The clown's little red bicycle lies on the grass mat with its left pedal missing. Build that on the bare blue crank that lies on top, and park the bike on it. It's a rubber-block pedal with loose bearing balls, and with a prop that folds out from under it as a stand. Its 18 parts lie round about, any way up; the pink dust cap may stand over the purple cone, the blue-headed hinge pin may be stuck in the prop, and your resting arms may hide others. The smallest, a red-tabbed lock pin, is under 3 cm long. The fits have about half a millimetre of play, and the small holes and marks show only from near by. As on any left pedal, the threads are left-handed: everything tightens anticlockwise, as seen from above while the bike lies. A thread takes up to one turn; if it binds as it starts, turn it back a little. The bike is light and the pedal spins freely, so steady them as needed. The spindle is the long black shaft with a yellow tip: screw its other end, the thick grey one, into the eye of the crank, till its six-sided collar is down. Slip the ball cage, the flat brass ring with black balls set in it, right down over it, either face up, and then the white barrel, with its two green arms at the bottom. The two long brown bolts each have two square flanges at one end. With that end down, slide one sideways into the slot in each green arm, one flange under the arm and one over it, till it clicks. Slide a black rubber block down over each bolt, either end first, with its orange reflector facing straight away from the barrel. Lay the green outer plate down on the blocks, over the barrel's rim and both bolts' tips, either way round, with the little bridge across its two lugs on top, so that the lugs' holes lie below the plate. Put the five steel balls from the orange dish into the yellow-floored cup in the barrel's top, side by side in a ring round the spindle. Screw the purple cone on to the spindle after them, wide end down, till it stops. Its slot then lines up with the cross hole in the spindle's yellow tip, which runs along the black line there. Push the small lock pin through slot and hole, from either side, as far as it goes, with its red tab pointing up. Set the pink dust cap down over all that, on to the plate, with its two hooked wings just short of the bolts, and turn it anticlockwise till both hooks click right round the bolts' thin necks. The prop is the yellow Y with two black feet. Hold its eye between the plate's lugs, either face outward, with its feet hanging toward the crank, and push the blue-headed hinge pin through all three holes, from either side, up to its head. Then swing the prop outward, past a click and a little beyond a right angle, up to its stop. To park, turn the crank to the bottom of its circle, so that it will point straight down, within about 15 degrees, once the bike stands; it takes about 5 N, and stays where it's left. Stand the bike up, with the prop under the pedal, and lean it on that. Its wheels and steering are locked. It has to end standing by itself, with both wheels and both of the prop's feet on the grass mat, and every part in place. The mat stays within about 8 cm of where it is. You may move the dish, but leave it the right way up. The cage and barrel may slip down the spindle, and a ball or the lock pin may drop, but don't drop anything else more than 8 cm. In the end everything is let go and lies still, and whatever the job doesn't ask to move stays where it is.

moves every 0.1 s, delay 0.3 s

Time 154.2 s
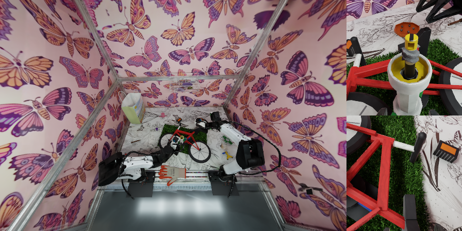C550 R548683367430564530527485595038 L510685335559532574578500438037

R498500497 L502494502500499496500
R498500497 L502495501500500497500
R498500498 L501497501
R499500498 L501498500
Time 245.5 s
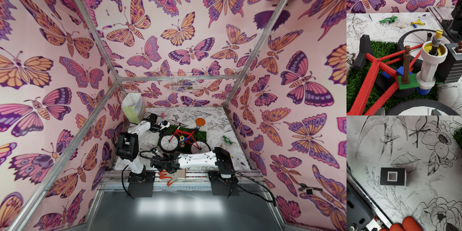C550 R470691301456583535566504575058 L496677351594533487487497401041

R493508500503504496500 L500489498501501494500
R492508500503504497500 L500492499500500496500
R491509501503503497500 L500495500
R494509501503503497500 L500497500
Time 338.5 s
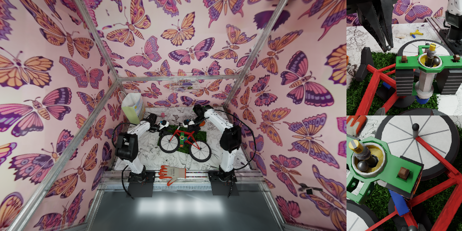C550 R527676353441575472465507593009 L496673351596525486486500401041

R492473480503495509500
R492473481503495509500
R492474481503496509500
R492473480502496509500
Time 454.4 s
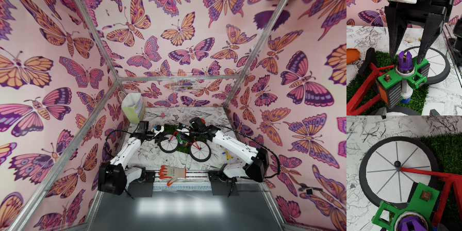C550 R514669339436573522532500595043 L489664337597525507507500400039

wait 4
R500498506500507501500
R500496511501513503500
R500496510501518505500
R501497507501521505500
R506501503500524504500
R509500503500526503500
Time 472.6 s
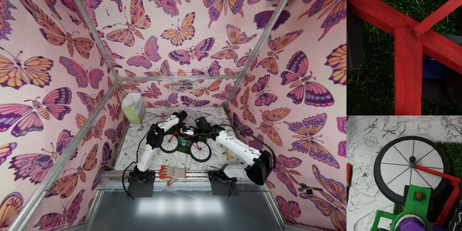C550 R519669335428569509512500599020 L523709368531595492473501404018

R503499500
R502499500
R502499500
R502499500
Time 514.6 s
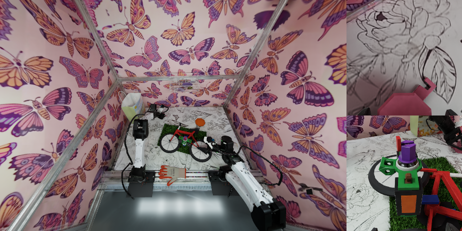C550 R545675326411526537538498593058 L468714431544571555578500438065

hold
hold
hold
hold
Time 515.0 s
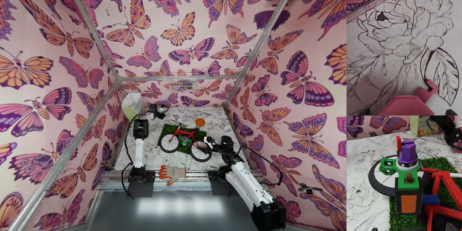C550 R545675326411526537538498593058 L468715432543571556579501438065

L499499500500500500460
L499500500500500500460
L499500500500500500460
L499500499500500500462
L500500499500500500462
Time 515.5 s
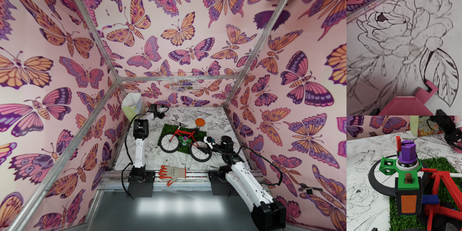C550 R545675326411526537538498593058 L468715432543571556579501438049

L500500499500500500462
hold
hold
hold
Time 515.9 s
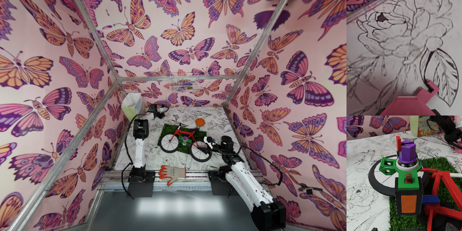C550 R545675326411526537538498593058 L468715432543571556579501438039

hold
L500496496498501500490
L501491492496501500490
L509477486496504500490
L516462481497506501490
L524451476499508500490
L531440474502510500490
L530440476504510499490
L525450475503510499490
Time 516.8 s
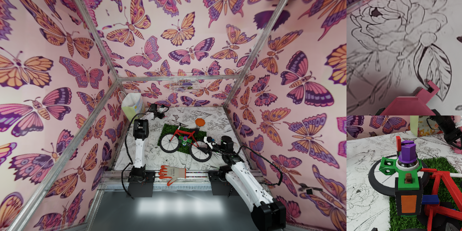C550 R545675326411526537538498593058 L469714429543574552578498437040

L521464472500510500490
L520473468498510500490
L520474467498509500490
L519469467499509499490
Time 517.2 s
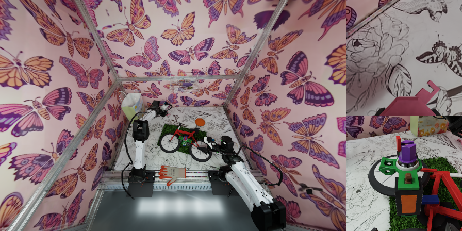C550 R545675326411526537538498593058 L479699424548571551572501431040

L521465468500510499490
L521464467501510499490
L520466466501510499490
L518469465500510499490
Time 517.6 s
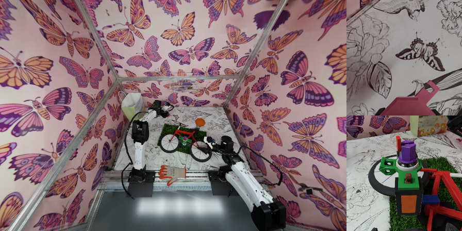C550 R545675326411526537538498593058 L483696418549573547569500427040

L517469465500510499490
L517470464499510499490
L516471462499510499490
L516471462500510499490
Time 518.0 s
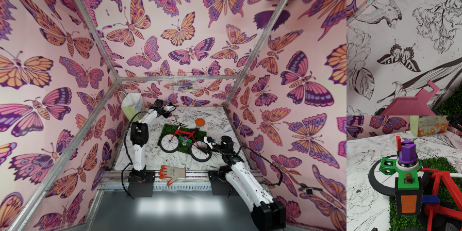C550 R545675326411526537538498593058 L489688411553573544563501422040

L515472460500510499490
L514472460499510499490
L513472460499510498490
L512473461499510498490
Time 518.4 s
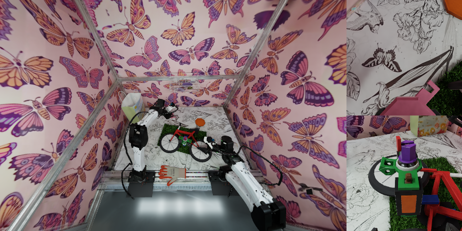C550 R545675326411526537538498593058 L495681402556573539557501418040

L512475459499510499490
L513476458499510499490
L514477457499511499490
L514477458499511499490
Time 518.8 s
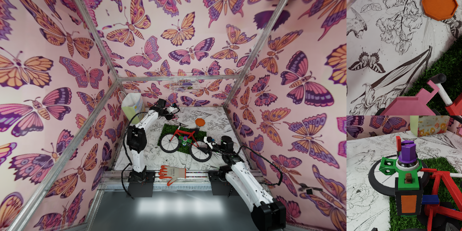C550 R545675326411526537538498593058 L498676394558573536551501414040

L513478458499511499490
L513480458499511499490
L514481457499512499490
L514480459499512498490
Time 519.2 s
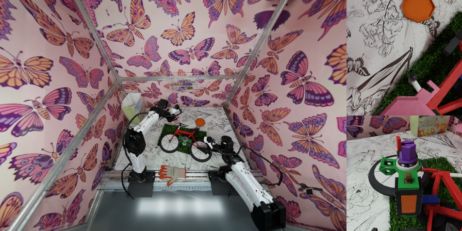C550 R545675326411526537538498593058 L504670384561573530543501410040

L514481458499512498490
L513481457499512499490
L513481456499512499490
L512481457499512498490
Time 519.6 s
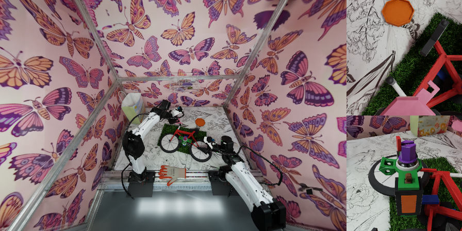C550 R545675326411526537538498593058 L509666375564573525535501406040

L510481457499512498490
L509482456498513499490
L508483456498513499490
L508482456498513499490
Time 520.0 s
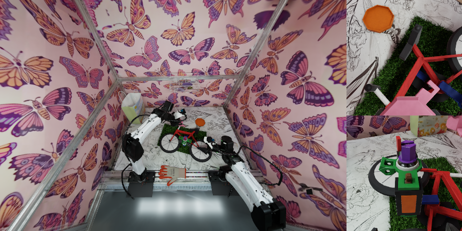C550 R545675326411526537538498593058 L513663366566573519527501404040

L507480456499513498490
L506477455500513498490
L505476455500513497490
L504476457500512497490
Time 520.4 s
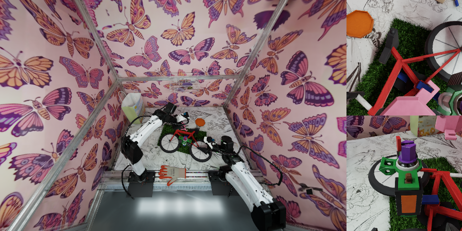C550 R545675326411526537538498593058 L517661357567574511516500401040

L502479465500510497490
L501485469500509497490
L500489473500508497490
L499492474500507497490
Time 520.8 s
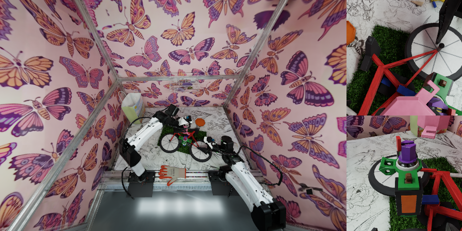C550 R545675326411526537538498593058 L521657345568573504505500400040

L498494478500506497490
L498496483500505497490
L498497488501504497490
L498499489501504497490
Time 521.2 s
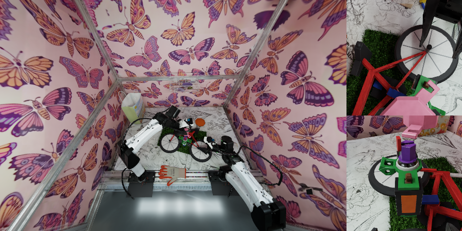C550 R545675326411526537538498593058 L522656340568573500500500400040

L499499489501504497490
L499498489501504497490
L499494490501504497490
L498493491501503497490
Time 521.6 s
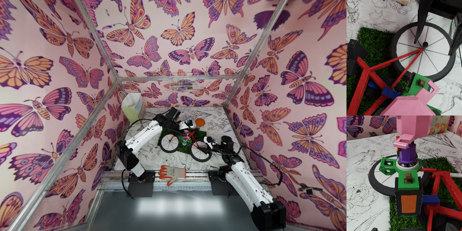C550 R545675326411526537538498593058 L522659338568574499499500400040

L498493491500503497490
L498494491500503497490
L497494490500503498490
L497494490500503498490
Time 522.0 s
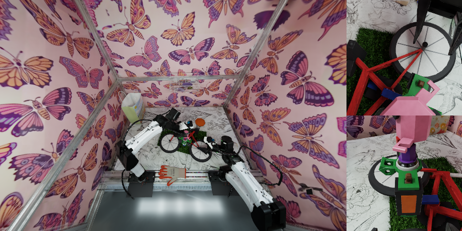C550 R545675326411526537538498593058 L522659338568573499498500400040

L497494492500503498490
L498495493
L499498495
L499501497
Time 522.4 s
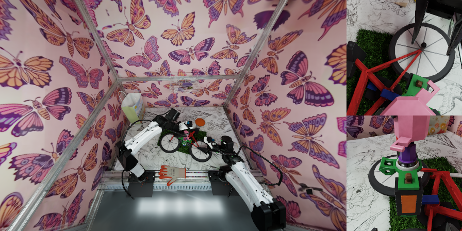C550 R545675326411526537538498593058 L522659337569572499497501400040

L499502499
hold
hold
hold
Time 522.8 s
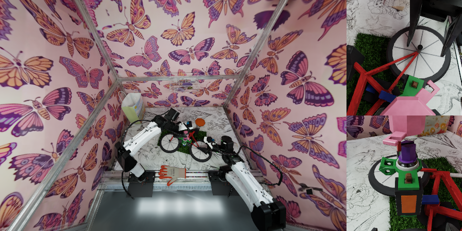C550 R545675326411526537538498593058 L522657336570571498495501400040

hold
L501501501
L501501501
L502502501
L502502501
L502502501
L503502502
L503502502
L502502502
L502502502
L502502503
L502502503
L501502502
L501502501
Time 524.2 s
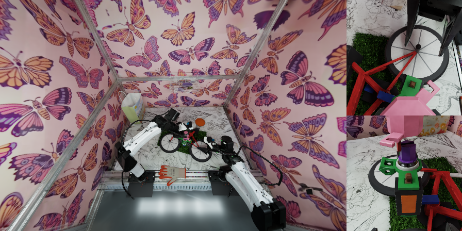C550 R545675326411526537538498593058 L522657335570571497495501400040

L500500501
hold
hold
hold
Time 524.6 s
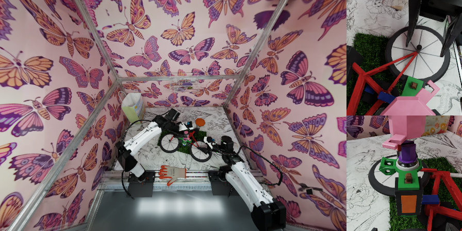C550 R545675326411526537538498593058 L522658335570571497495501400040

L499504501
L499507501
L499508501
L499507502
L499506502
L499505502
L499503501
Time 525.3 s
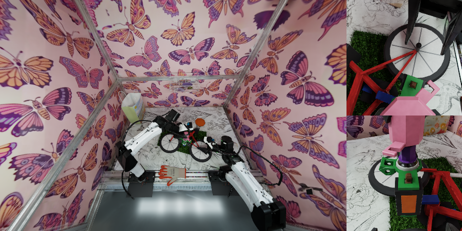C550 R545675326411526537538498593058 L522660335570572496495500400040

hold
L500496501
L499497500
L499497500
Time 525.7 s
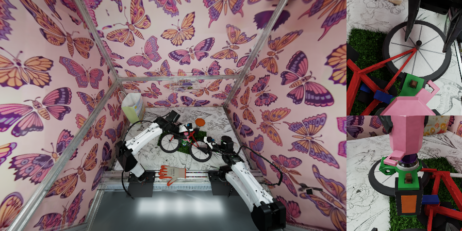C550 R545675326411526537538498593058 L522663335569572496495499400040

L499497500
L499497500
L499497500
L499497500
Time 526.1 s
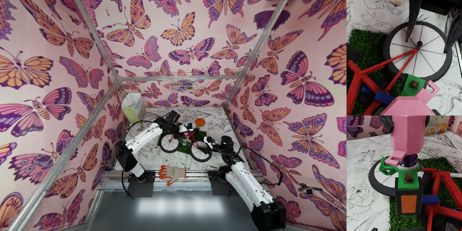C550 R545675326411526537538498593058 L522663336570572496495500400040

L499497500
L499497500
L499497500
L499497500
L499498500
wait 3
L500505500
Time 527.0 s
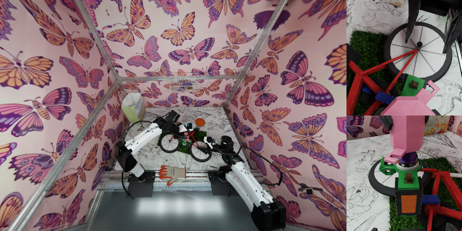C550 R545675326411526537538498593058 L522662335570571496494501400040

L500509500
L500512500
L500510501
L501507502
L501506502
L501508501
L501508501
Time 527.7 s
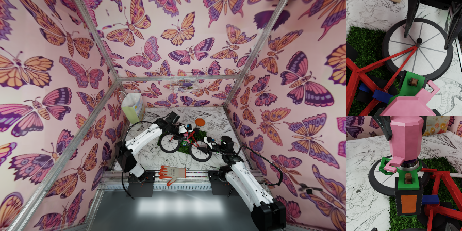C550 R545675326411526537538498593058 L522666335569572496495500400040

L501505501
L502502502
L501500501
hold
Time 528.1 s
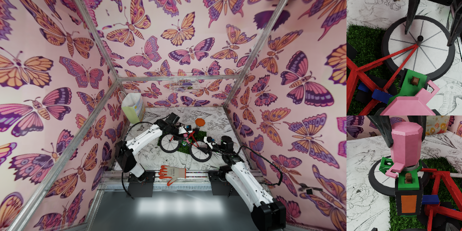C550 R545675326411526537538498593058 L522668335569572496495500400040

hold
hold
R499498504501501500500
R497496508503503500500 L501501500
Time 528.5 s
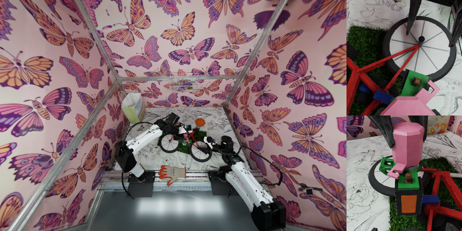C550 R545675326411526537538498593058 L522668336570571497495501400040

R493497510503503501500
R491499511502503501500
R490501512501504501500
R490503513501504501500
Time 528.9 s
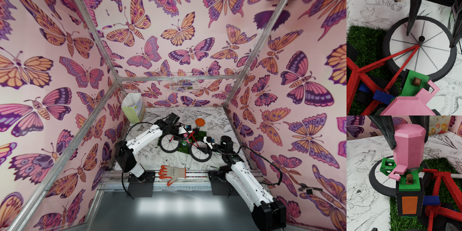C550 R544675326410526536537498593058 L522668336570571497495501400040

R489501513502504501500
R489501513502504501500
R487501513502504501500
R487502512501504501500
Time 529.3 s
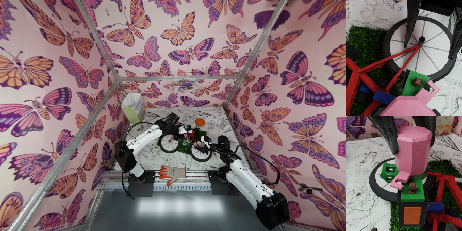C550 R540676327410525535536498593058 L522668336570571497495501400040

R491501511501504501500
R493500510502504501500
R495500509502504501500
R493500508502503501500
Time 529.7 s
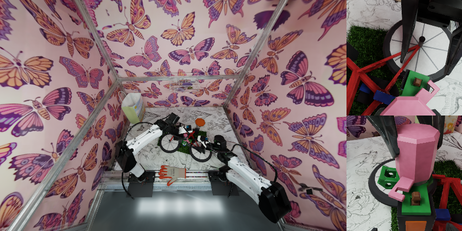C550 R535678329410527533535499594058 L522668336570571497495501400040

R495501507501503501500
R495501507501503501500
R495500507501503501500
R494501507
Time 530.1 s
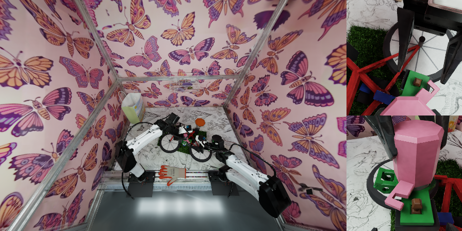C550 R532679330410527533535500594058 L522668336570571497495501400040

R496501507
R499498507501503501500
R500497506501503501500
R501497505501503501500
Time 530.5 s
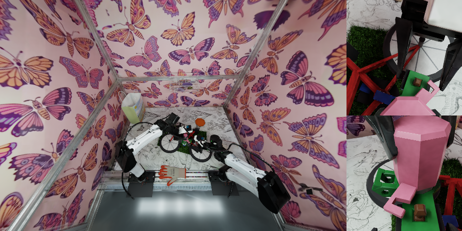C550 R530681330410528533534500594058 L522668336570571497495501400040

R501497506501503501500
R501497506501503501500
R501497505
R501498503
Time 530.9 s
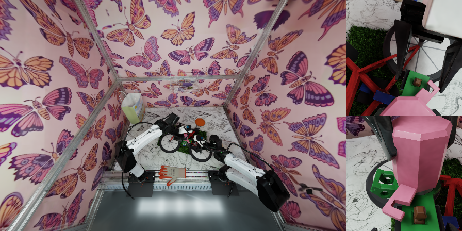C550 R530681330410528533535500594058 L522668336570571497495501400040

R501499502
hold
hold
hold
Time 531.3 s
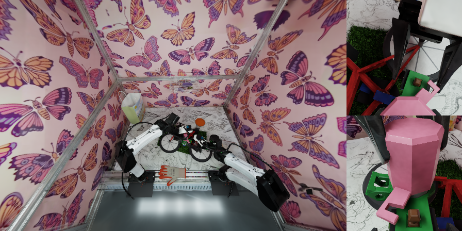C550 R530680331410527535536500593058 L522668336570571497495501400040

hold
R500500499500500500473
R500500499500500500473
R500500499500500500485
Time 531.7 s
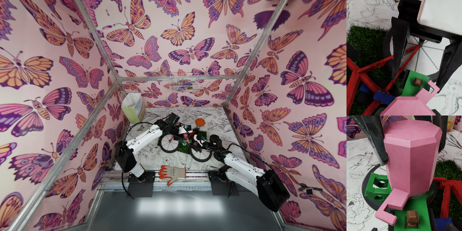C550 R530680332410527535537500593058 L522668336570571497495501400040

hold
hold
hold
R500500500500500500506
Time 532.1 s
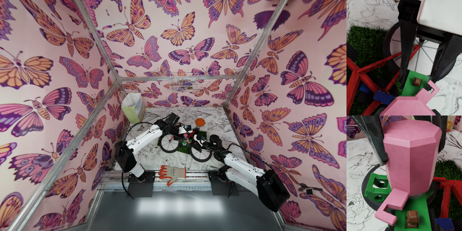C550 R530680332410527536537500593036 L522668336570571497495501400040

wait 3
L500503500
L500505500
L500506500
L500505501
L500503501
L500502501
hold
hold
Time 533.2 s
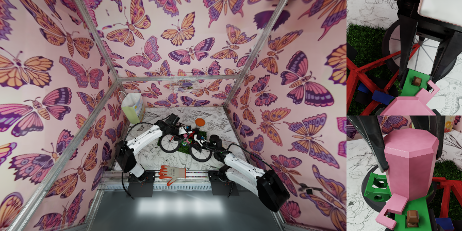C550 R530680332410527536537500593036 L522670336570571497494501400040

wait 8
L500501502500496501490
L501501504500493501490
L501501504500490501490
L501501505500487501490
